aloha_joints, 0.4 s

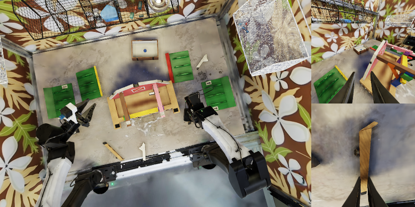R joints 11 85 40 -44 0 27, 208 -260 15, -1 0 -100, -28 -96 0, 13. L joints 4 77 33 28 50 8, 360 194 208, 66 -74 -17, -74 -67 7, 34. Camera 248 -70 867, 8 -2 -100, -21 -98 0
[0.065, 1.346, 0.576, 0.497, 0.876, 0.148, 0.37, 0.184, 1.480, 0.690, -0.765, -0.004, 0.478, 0.14]

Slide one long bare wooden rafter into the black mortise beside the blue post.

[0.065, 1.346, 0.576, 0.497, 0.876, 0.148, 0.37, 0.190, 1.387, 0.781, -0.936, -0.007, 0.484, 0.00]
